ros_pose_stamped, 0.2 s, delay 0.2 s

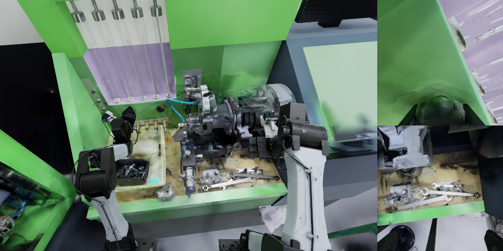R 276 -279 306, 44 -1 -90, 0 -100 0, 95. L 575 316 214, 99 12 -2, 7 -46 88, 47. Camera -60 -31 830, 66 4 -75, 2 -100 -3
right_pose: {position: {x: 0.2760, y: -0.2792, z: 0.3057}, orientation: {x: 0.975, y: -0.001, z: 0.223, w: 0.002}}
right_gripper: {position: 0.0946}
left_pose: {position: {x: 0.5749, y: 0.3162, z: 0.2139}, orientation: {x: 0.588, y: 0.405, z: 0.621, w: 0.324}}
left_gripper: {position: 0.0472}

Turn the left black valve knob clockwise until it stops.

left_pose: {position: {x: 0.5737, y: 0.3159, z: 0.2157}, orientation: {x: 0.706, y: 0.091, z: 0.703, w: -0.003}}
left_gripper: {position: 0.0442}
